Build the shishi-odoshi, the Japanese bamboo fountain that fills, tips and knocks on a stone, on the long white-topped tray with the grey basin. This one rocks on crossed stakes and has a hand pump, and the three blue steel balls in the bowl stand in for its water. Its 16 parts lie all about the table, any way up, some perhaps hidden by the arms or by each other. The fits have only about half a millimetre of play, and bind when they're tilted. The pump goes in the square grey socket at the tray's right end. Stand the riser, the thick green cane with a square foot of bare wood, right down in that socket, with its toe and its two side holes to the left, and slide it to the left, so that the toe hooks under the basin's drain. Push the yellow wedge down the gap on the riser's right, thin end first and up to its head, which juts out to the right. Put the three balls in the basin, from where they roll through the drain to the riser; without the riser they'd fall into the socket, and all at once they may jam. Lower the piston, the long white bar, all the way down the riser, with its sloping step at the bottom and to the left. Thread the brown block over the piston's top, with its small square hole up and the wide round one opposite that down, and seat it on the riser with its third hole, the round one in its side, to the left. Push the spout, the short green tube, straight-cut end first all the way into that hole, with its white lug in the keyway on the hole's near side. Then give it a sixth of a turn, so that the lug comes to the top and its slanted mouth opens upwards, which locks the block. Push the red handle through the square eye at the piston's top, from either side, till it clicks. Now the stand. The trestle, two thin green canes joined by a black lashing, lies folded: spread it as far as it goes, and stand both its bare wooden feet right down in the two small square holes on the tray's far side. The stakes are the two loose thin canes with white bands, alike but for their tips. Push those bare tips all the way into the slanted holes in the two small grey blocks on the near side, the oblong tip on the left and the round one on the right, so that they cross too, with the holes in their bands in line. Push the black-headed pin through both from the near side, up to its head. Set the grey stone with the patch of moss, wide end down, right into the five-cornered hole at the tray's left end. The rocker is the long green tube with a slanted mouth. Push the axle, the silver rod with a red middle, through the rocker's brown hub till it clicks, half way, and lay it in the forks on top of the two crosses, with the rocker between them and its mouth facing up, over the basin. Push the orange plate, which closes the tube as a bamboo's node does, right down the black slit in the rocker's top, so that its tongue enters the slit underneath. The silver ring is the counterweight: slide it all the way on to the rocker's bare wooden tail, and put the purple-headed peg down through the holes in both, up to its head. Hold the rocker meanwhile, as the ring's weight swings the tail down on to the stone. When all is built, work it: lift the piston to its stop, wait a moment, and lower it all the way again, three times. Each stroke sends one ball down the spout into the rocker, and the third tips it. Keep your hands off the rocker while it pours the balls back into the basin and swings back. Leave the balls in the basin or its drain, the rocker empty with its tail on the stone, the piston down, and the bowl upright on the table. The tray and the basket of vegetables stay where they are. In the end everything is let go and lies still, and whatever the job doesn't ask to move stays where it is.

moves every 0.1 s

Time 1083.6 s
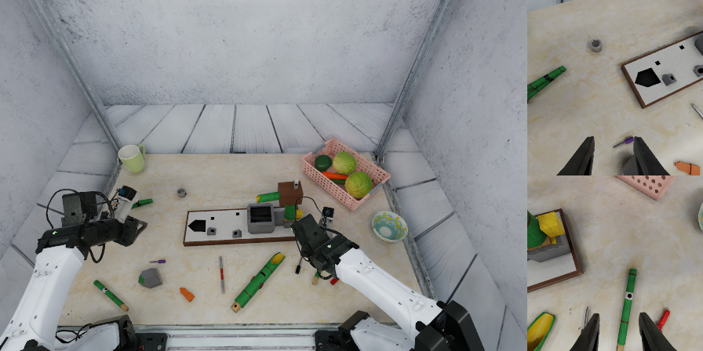C550 R543695343520579559596498471035 L409675353525576560593498463038

R517527463492529508500
R517527462493530507500
R516527463494529505500
R514521471495522503500
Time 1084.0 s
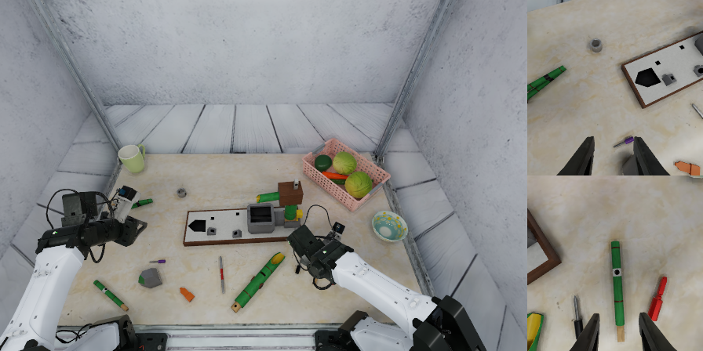C550 R545702334526583549585504448035 L409675353525576560593498463038

R515519473495520501500
R514516476497518500500
R513516475496516499500
R513514477496514499500
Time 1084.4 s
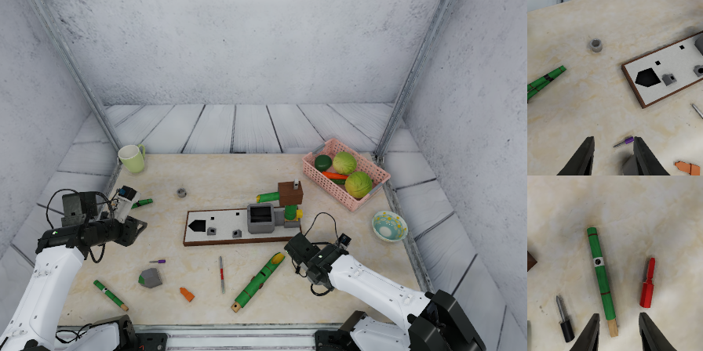C550 R547706329530585543576506435035 L409675353525576560593498463038

R512509483496511498500
R511508484496509498500
R510509484496507497500
R510509482496507497500
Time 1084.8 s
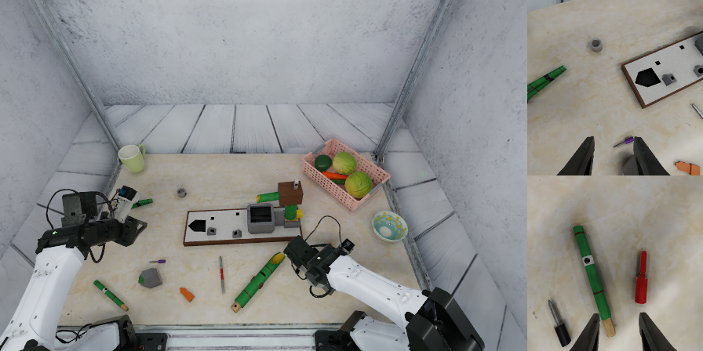C550 R548708327532585541570508429035 L409675353525576560593498463038

R511510482495507496500
R512509482495507496500
R511508483495506496500
R511506485496504496500
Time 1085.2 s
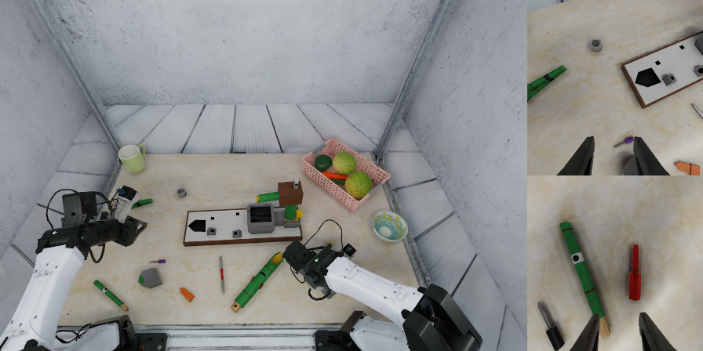C550 R548710325534586539566508425035 L409675353525576560593498463038

R510505487496503496500
R510504489496502496500
R510503489495501496500
R510503490495501496500
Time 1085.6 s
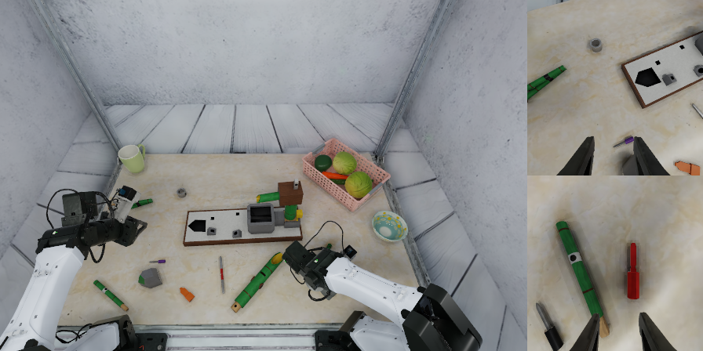C550 R548710324534586538564508424035 L409675353525576560593498463038

R510503490495501496500
R509503491496500496500
R506502493497500497500
R504501496
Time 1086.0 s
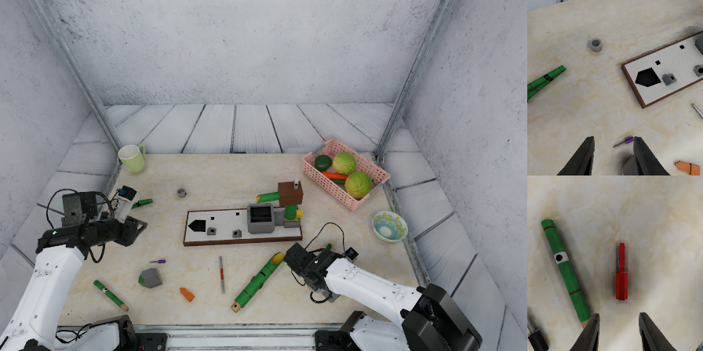C550 R550711322537586535564503424035 L409675353525576560593498463038

R502499499
hold
hold
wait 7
R503507504
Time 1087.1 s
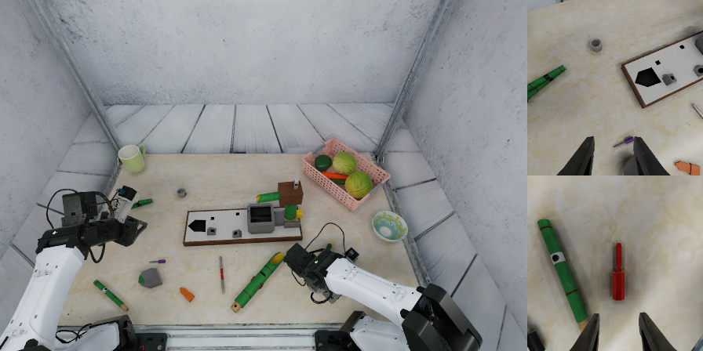C550 R551711321538586534564502423035 L409675353525576560593498463038

R507513506500500500500
R507513506
R506514506
R502513508
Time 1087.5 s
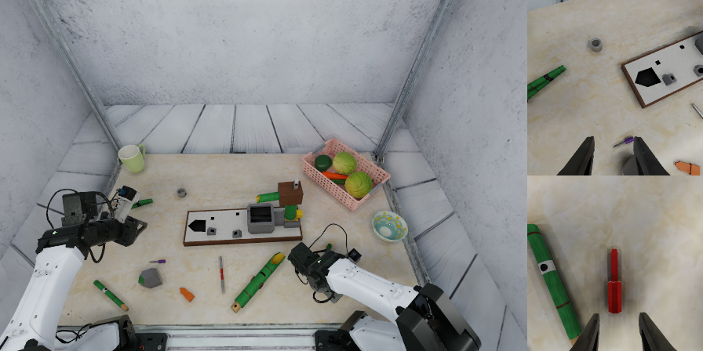C550 R553714322539586533563502422035 L409675353525576560593498463038

R503514508
R502512507
R501510507
R500508506
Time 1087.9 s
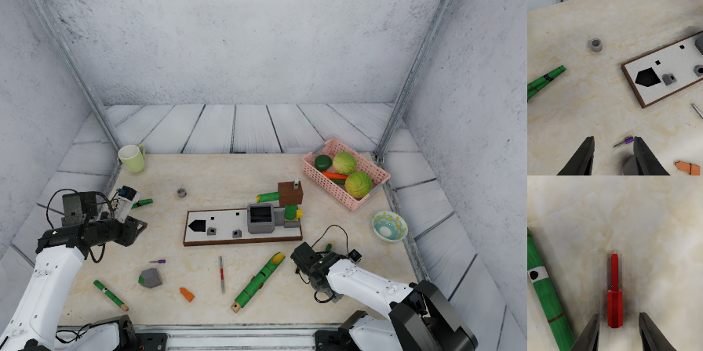C550 R555717323539586533563502422035 L409675353525576560593498463038

R501508506
R502509506
R502509505
R501507504
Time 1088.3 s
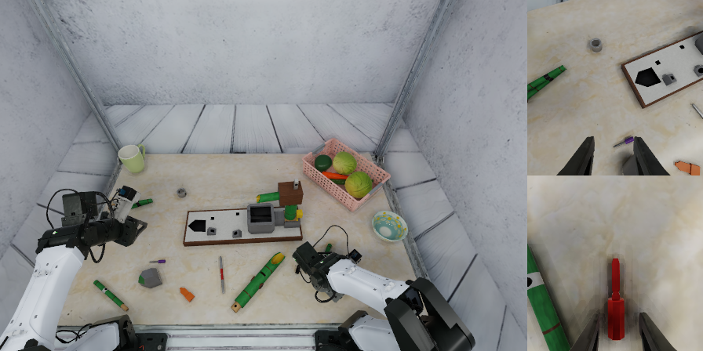C550 R556719324539586533563502422035 L409675353525576560593498463038

R499504503
R499503503
R500503502
R500503501
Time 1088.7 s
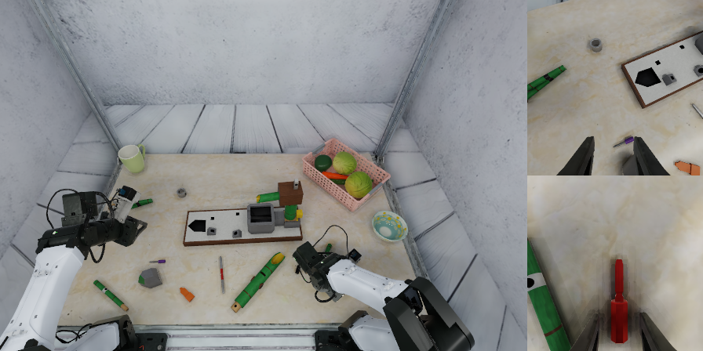C550 R555720325538586534564502423035 L409675353525576560593498463038

R500502501
hold
hold
hold
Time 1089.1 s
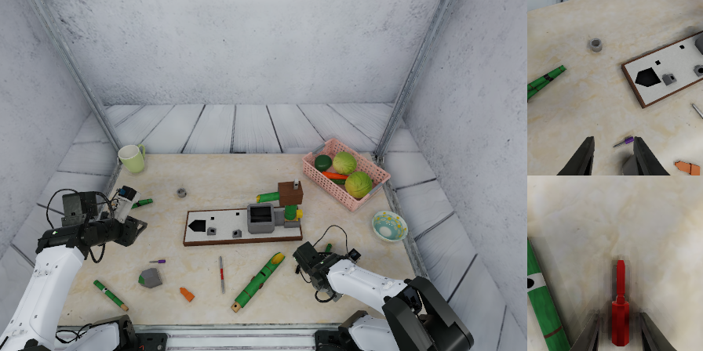C550 R555720325538586535564503424035 L409675353525576560593498463038

hold
hold
R500500499499501500466
R500500499499501500466
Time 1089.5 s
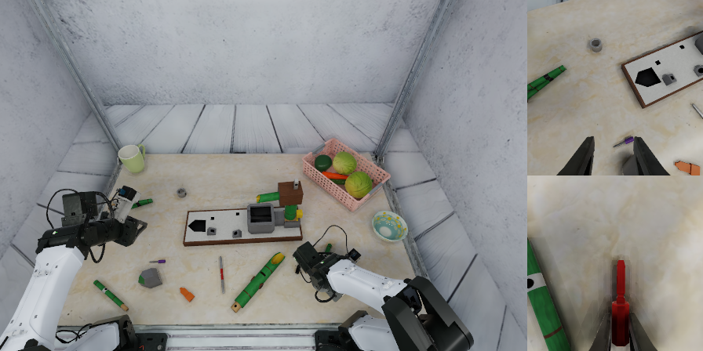C550 R555720325538586534564502424014 L409675353525576560593498463038

R500500499499501500486
R500500499500501500488
R500500500500501500488
R500500500500501500488
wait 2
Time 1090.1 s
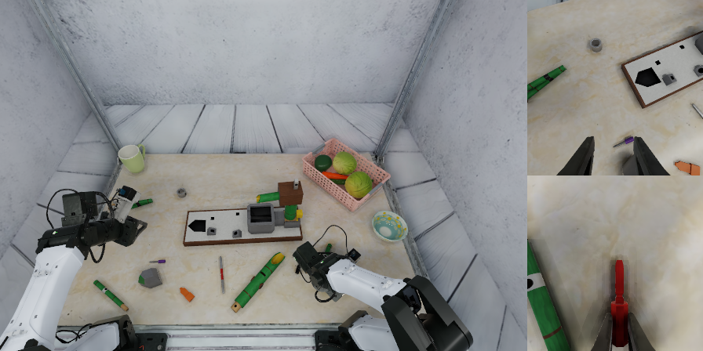C550 R555720325538586534564502424013 L409675353525576560593498463038

hold
hold
R499491500 L514499500502501496500
R499482500500499500490 L527498501504503492500
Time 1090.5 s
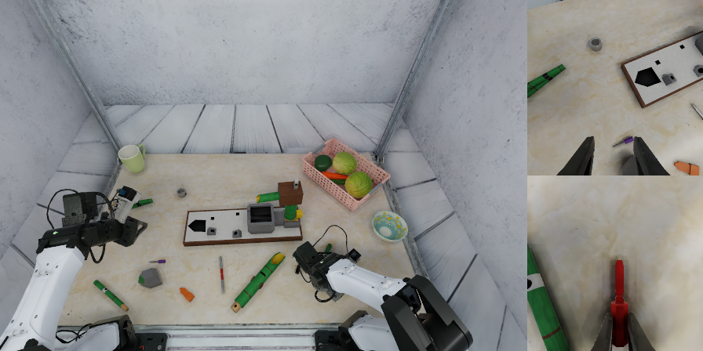C550 R556720325538586533564501423013 L410676353526576559593496463038

R495471504499496501490 L540495502506505487500
R491463509500493502490 L547489505508505484500
R491464509500492501490 L542486507509504484500
R489465509498488500490 L543485508508504483500
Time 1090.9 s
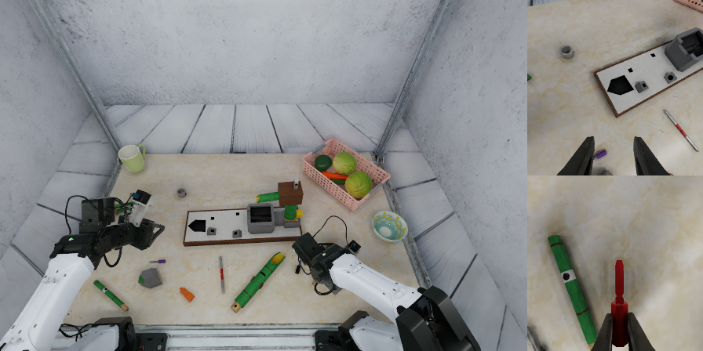C550 R553711328535587535567504425013 L423677352540570559589486457038

R487465510497484500490 L544484509508504481500
R485466512497483500490 L543483508507505482500
R482463515498480501490 L545482508507505481500
R480462516498478501490 L546481509506506480500
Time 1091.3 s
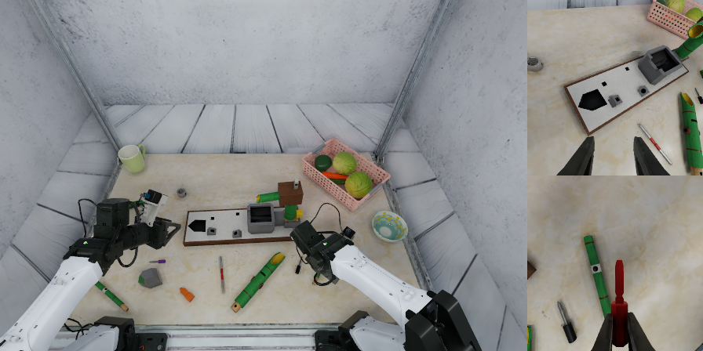C550 R548701332529588538576503435013 L436676353554561558583473452038

R481465515498479501490 L543483508505506481500
R480465516499478500490 L544484508503506481500
R479465516499477499490 L546483508503507480500
R480467515499479499490 L543482507503507481500
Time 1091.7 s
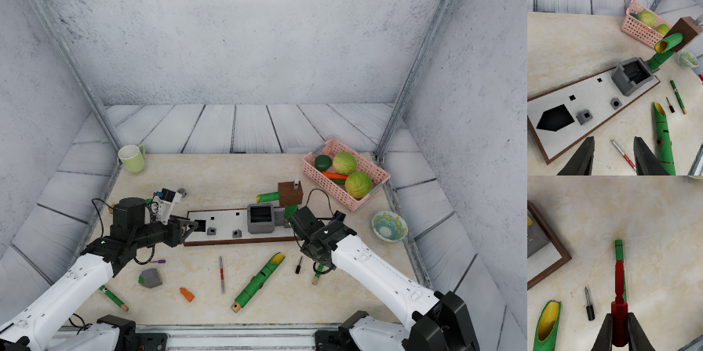C550 R543692336522589541586503448013 L448675353566553554575461447038

R479465517501478500490 L543482507502507481500
R478464518501477500490 L546480506501507480500
R480467516502479500490 L543481505502507481500
R478464518503478500490 L544481504500508481500
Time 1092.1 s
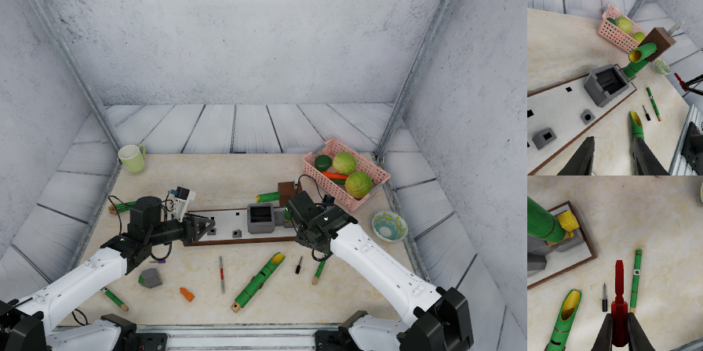C550 R537682342513589544594503467013 L462675355578542546562446444038

R477463518503477500490 L545480505500508480500
R479465516503479500490 L542479505500508482500
R478464517504478500490 L544477504500508481500
R478464516505478499490 L546473505500509480500
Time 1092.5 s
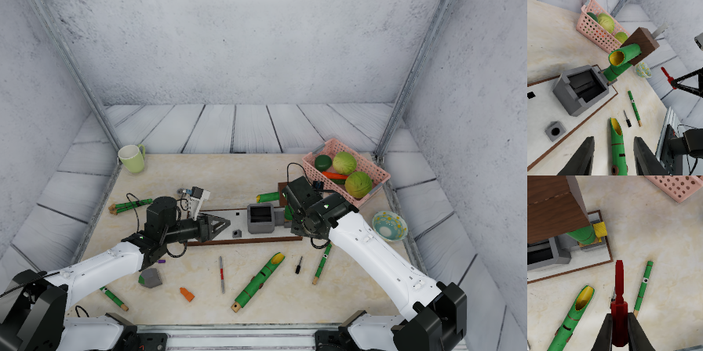C550 R531673347505588546599502485013 L474677355587534537550433445038

R480467516505480499490 L544472505500508481500
R482470515505482500490 L546469505500509481500
R484474513505484500490 L547466505499509480500
R486477511505486500490 L545467505500509481500
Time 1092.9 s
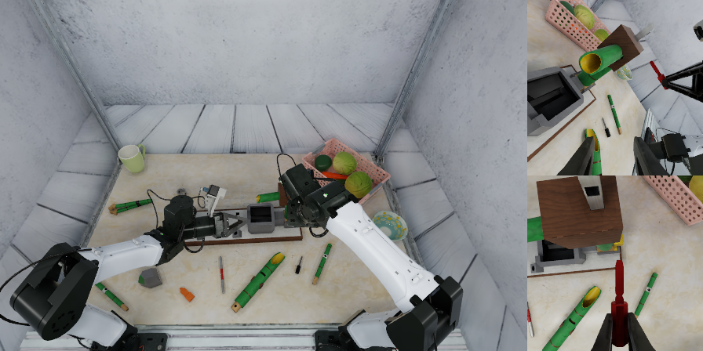C550 R527666350499588548600501500013 L487676356593524527535423447038

R489481512505489501490 L543470503499509483500
R492484513504492501490 L538472502499509484500
R494486513504494501490 L535472502499508485500
R494487513504496502490 L531475501500507487500
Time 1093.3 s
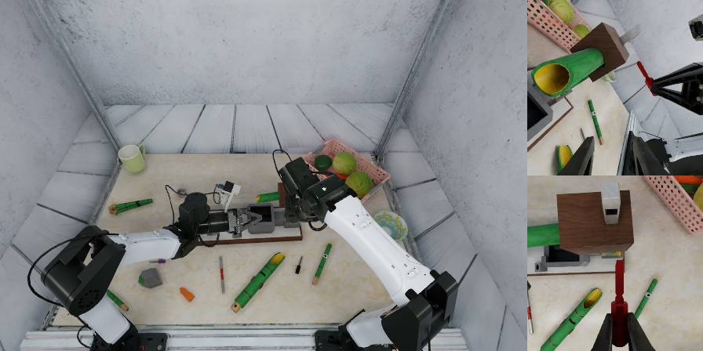C550 R526664353498588548600500505013 L498674357597514519522416450038

R494488510505496502490 L522477500501505490500
R494487510505497503490 L519478500502505491500
R494487512505497503490 L517480500502504492500
R494487513505497503490 L517483500502504492500
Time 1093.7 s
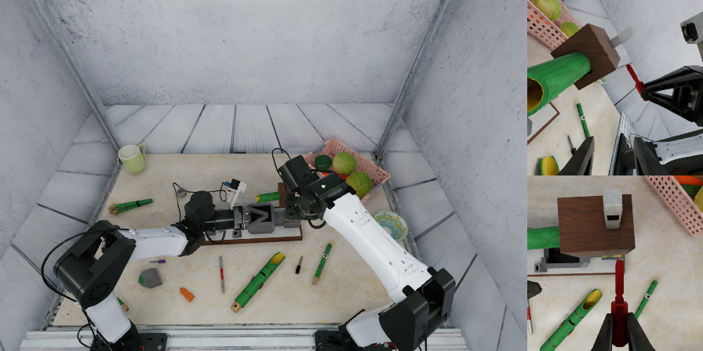C550 R526665354497588547600500506013 L502672357598509515515414452038

R494487513505497503490 L517485499502504493500
R494487513506497503490 L516485499502504493500
R494486513506497503490 L516484500502504493500
R494486513506497503490 L516483499502504493500
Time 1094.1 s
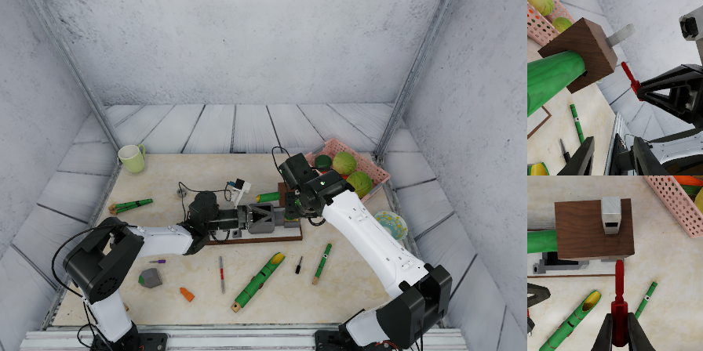C550 R526665356498588547600500506013 L505672358599507512511412454038

R493485513506497503490 L513485499503503494500
R493485511506497503490 L510485499503502495500
R493486509506497503490 L508486499504501496500
R494486508506498503490 L507486499504501496500
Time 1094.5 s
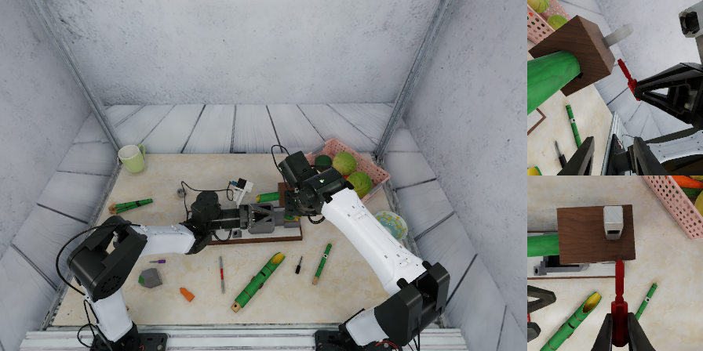C550 R526665357498588547600500506013 L506671357599505511510412454038

R494487508506498503490 L507487499504501496500
R494487508506498503490 L507487500504501496500
R495488507506498503490 L506489500504501497500
R496491505505498502490 L503494501503500498500
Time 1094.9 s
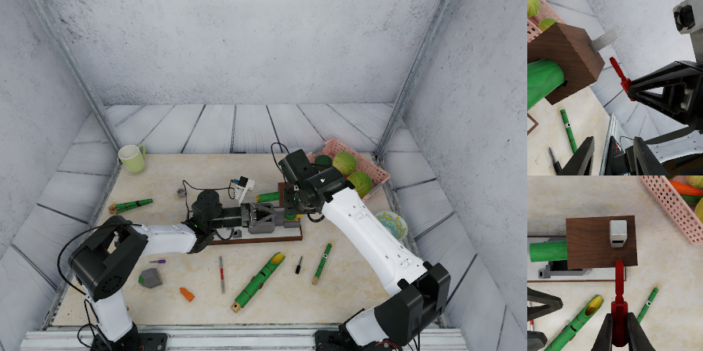C550 R525663358496587549600501507013 L508668357600502510506413452038

R498493503503499502490 L501498500
R499495501
R500496499
R501497499 L500502501
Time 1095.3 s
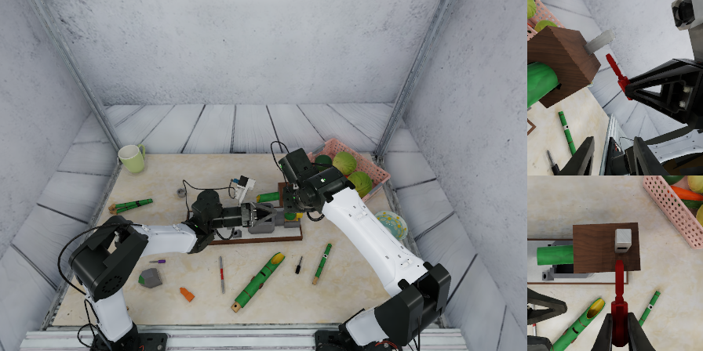C550 R524662359494586551600502508013 L508668357600501509506413451038

R501498498 L500502501
R501499499 L500502501
hold
hold
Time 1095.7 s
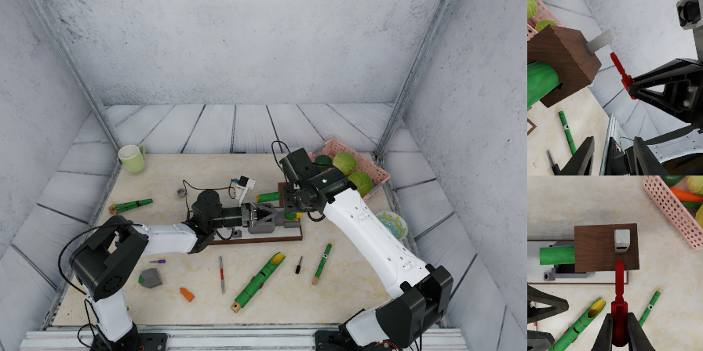C550 R524661359494585552600502508013 L508668357600501509506413451038

hold
R502501502499499499490
R503501504498498498490
R503501504498498498490
R501502503498498498490
R500507500496498498490
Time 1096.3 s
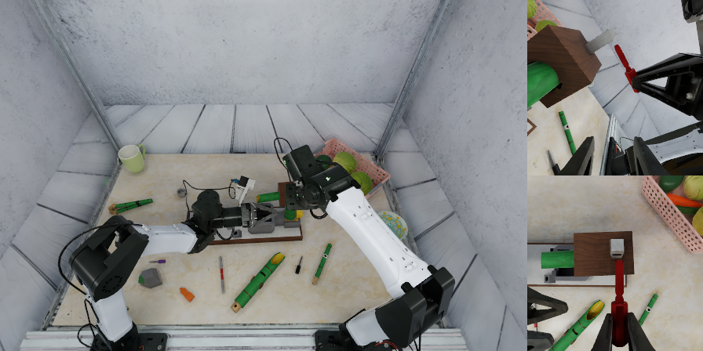C550 R525659360493585553600503509013 L508668357600501509506413450038

R499509499496499498490
R499508501496499498490
R499508502497499498490
R499507504497499498490
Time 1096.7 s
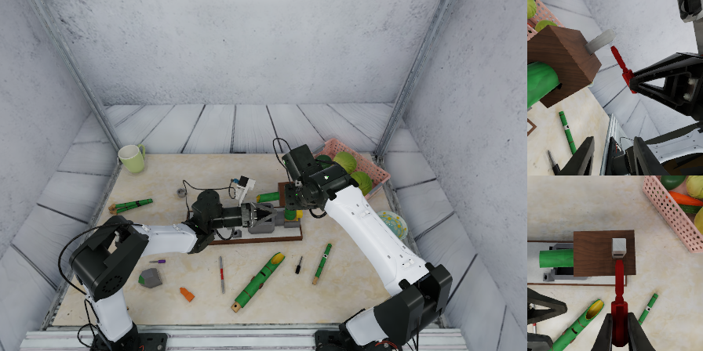C550 R525660360493586551599502510013 L508668357600501509506413450038

R500505505
R500504505
R499504505
R499504503
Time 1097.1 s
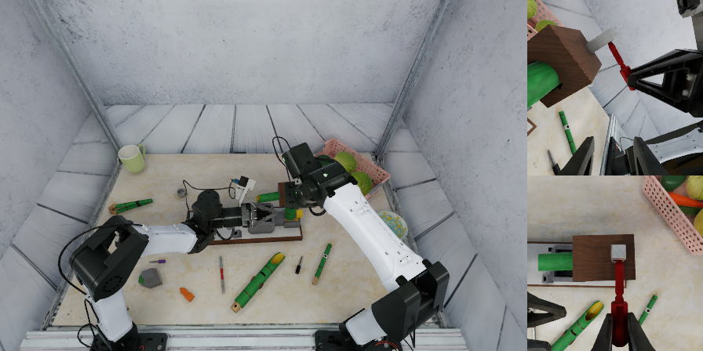C550 R525660362493586551599502510013 L508668357600501509506413450038

R500504502
R500504501
R500504502
R500504502
R500504502
R500504502
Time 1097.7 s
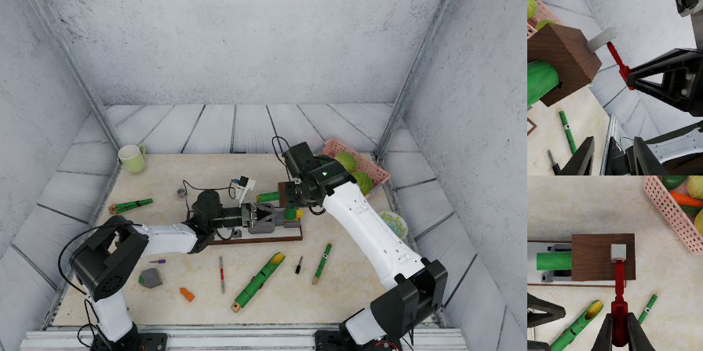C550 R525661362494586550599501510013 L508668357600501509506413451038

R499502502
hold
hold
hold
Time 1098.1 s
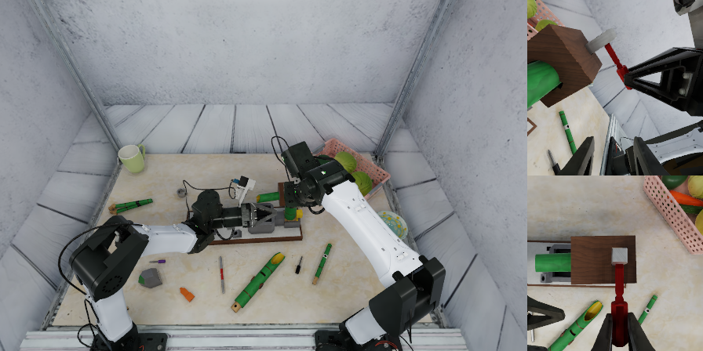C550 R525661362494587550599501510013 L508668357600501509506413451038

hold
R500500501
R500500503
R500499506501500499490
R500499508
R501499511
R501499513
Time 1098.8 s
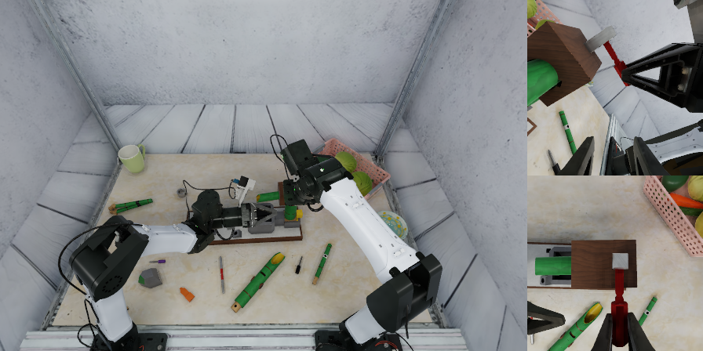C550 R524661364494587549599500511013 L508668357600501509506413451038

R500499517
R499499519
R499499518
R500499515
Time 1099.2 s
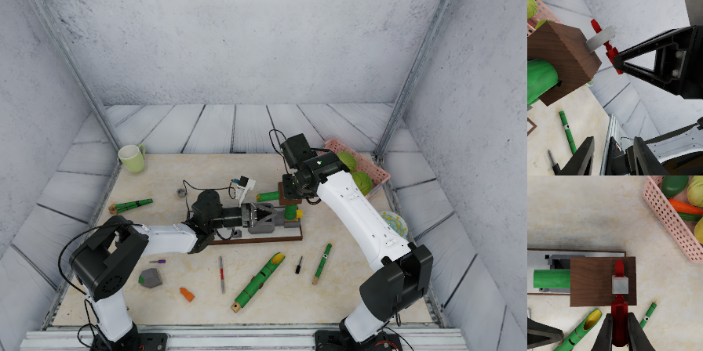C550 R524661369495587549599500511013 L508668357600501509506413451038

R500497513503501501490
R501496513504501501490
R501496512505502501490
R501495513505502501490
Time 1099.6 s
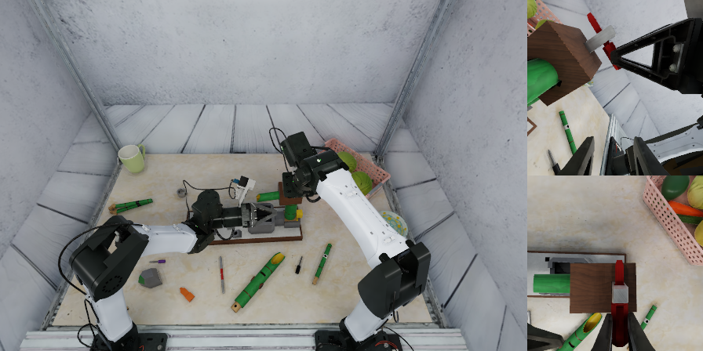C550 R524661371495587549599500511013 L508668357600501509506413451038

R501495512505502500490
R501495511505502500490
R501496506503501500490
R501497503502500500490
R500499500501500500490
R500500498500500500490
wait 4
R500500499500500500514
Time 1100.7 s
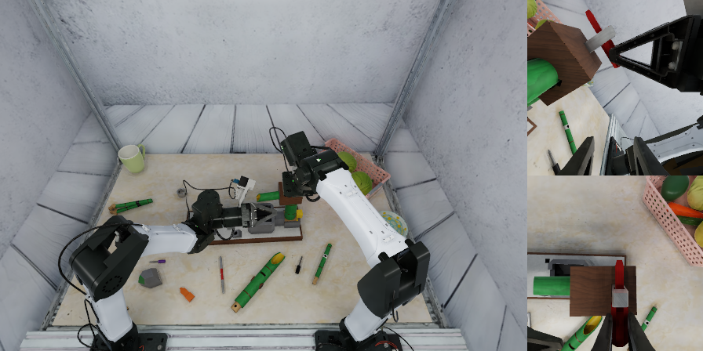C550 R524661371494587550599500510014 L508668357600501509506413451038

R500500499500500500514
R501500499500500500512
hold
hold
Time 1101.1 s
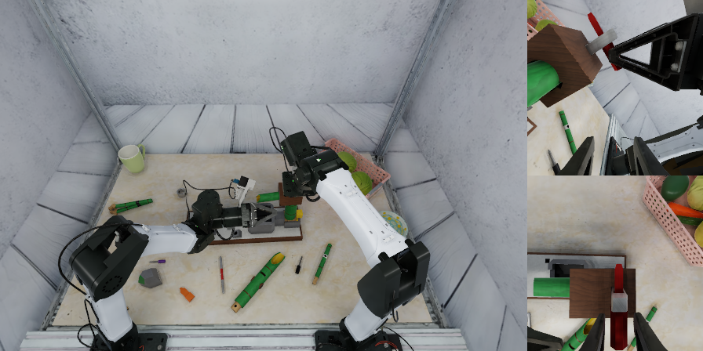C550 R524661371494587550599500510026 L508668357600501509506413451038

hold
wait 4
R500492494 L491503498502498504528
R500484490 L482507495505495507528
R501477486 L469510491508492512515
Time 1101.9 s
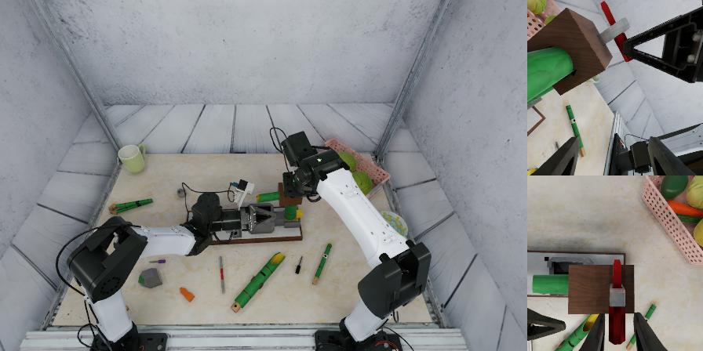C550 R525660370495587549599500511026 L506673355599507511512414451065

R501471485 L460504490513490515500
R500477488 L469496496512492511500
R510487487500499501500 L466501499513492513500
R518495486499498501500 L463511497512492517500
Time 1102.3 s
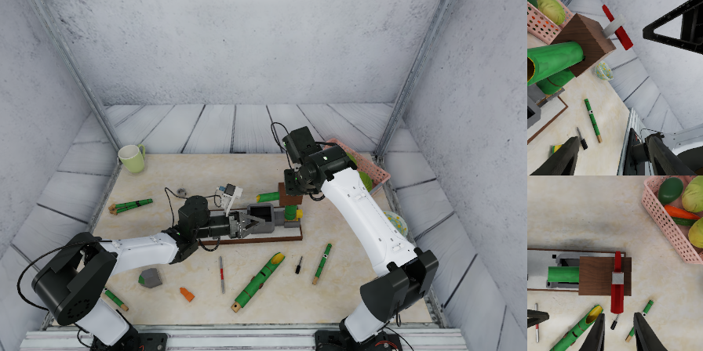C550 R525654367493586551599501512026 L497673352596518520526422443066

R516499488498498501500 L468514496509493515500
R523503487499495502500 L469509496509494515500
R527508485499493503500 L470509496509495515500
R532511484499492503500 L467512495508495516500
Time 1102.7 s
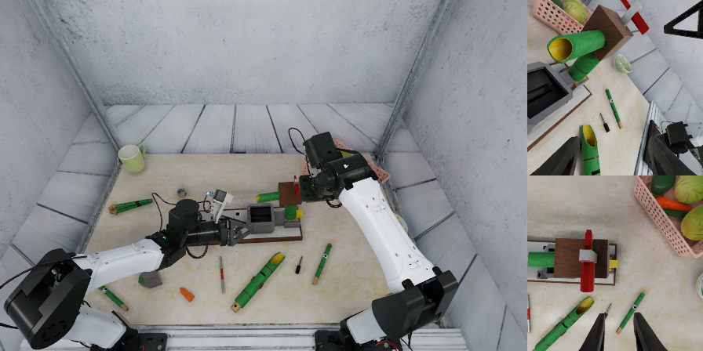C550 R536655361492587549599502513026 L488676350592530527540432439066

R531507485502491504500 L466511494508495517500
R528507488505490504500 L467511494508496518500
R528511487505489504500 L466513493508497519500
R516507493505490503500 L473511495505498514500
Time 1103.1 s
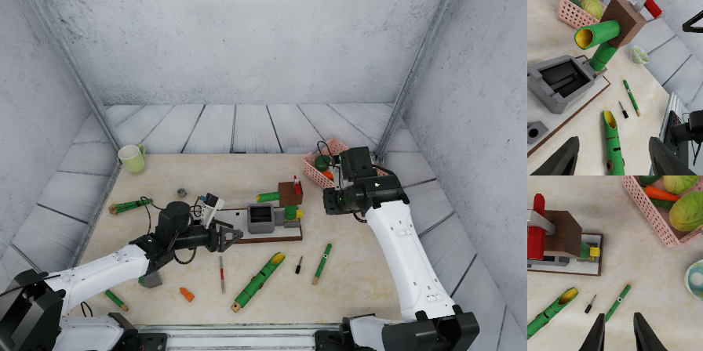C550 R549658355488585551599505515026 L480678348585541532552444435066

R514509496506491503500 L473513495504498514500
R517513496507492503500 L472513494504499515500
R526519492508494503500 L468512492505499517500
R517511496507494502500 L474507494505499513500
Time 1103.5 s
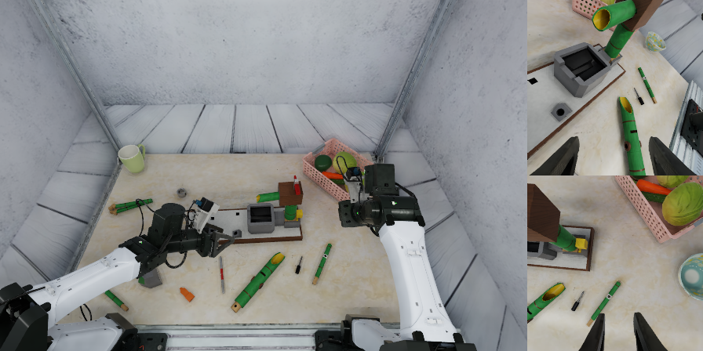C550 R558664350486583554598506517026 L473681346578551535559454434066

R514509498509493501500 L474508493504500514500
R516512499510494500500 L471511492504500516500
R525520494510496500500 L467511492504501518500
R526519493511497499500 L462511490505502521500
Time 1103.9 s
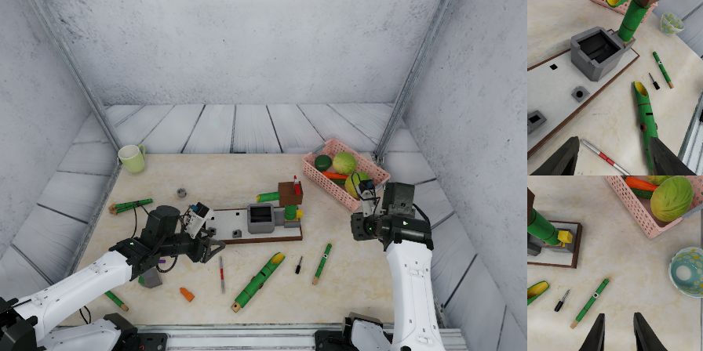C550 R565670347487580559598504517026 L466684344571560536564464432066

R525516495512496499500 L457512488504503524500
R513508501510494499500 L454512487504505526500
R503501506507493500500 L453510487503506527500
R495495509506492500500 L453510486502508528500
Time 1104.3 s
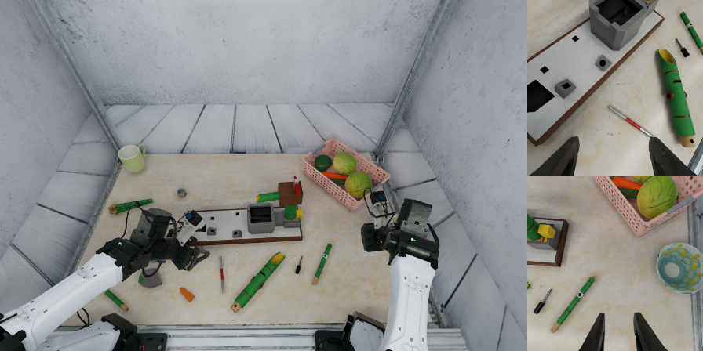C550 R573674344489575565599500517026 L453690340554577535568485429066

R495496508504494501500 L452511485500509528500
R495498506502496502500 L451511484498511528500
R495499505502497502500 L451511483497511527500
R497500504501498502500 L451510482495513526500
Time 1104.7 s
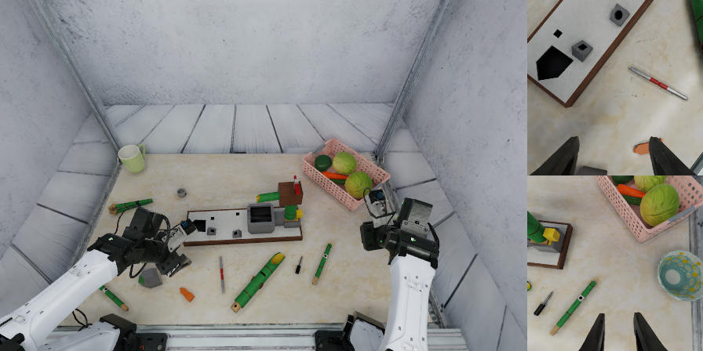C550 R572673346487573567598500520026 L439695336534589529564501423066

R498500502 L451511481492513525500
L451512481490514524500
L454511481488514522500
L466507484490511516500
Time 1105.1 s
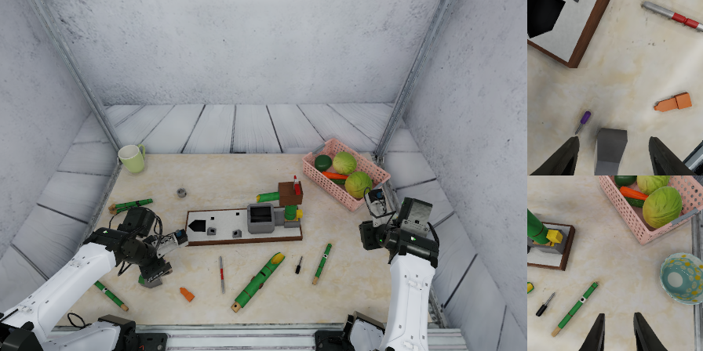C550 R571673346485573567598501521026 L426700332515597517554507416066

L471504485491510513500
L474502487492509511500
L475501488492507510500
L478501489492506508500
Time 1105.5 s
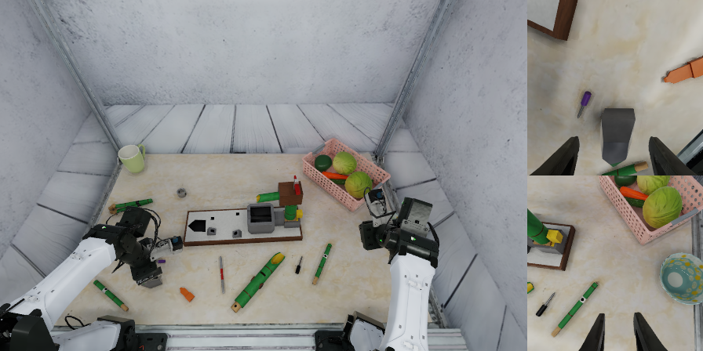C550 R571673346485573567598501521026 L418703330506599510546506411066

L484498491494505506500
L486498492494504504500
L488497493495503503500
L488497493494502503500
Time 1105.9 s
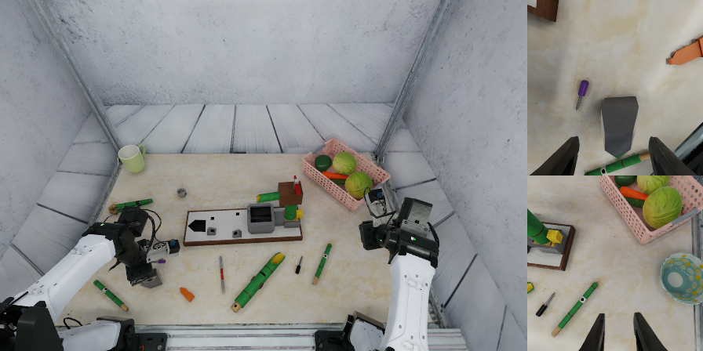C550 R571673346485573567598501521026 L415704329501600505542504409066

L489497492494502503500
L490497492494502503500
L489498492495502503500
L492497493496501502500
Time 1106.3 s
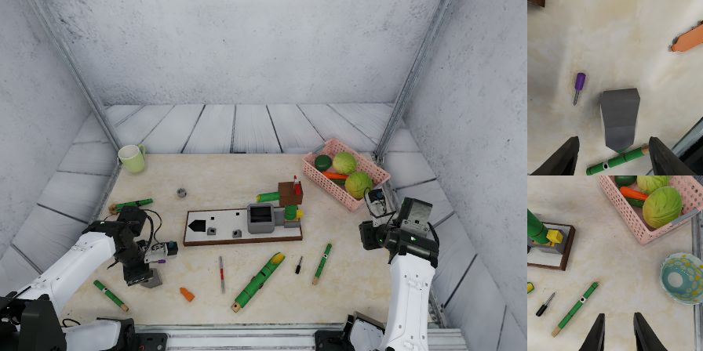C550 R571673346485573567598501521026 L412705328498600502539502408066

L494496493496500501500
L497495493497499500500
L497495494497499500500
L498495494497498500500
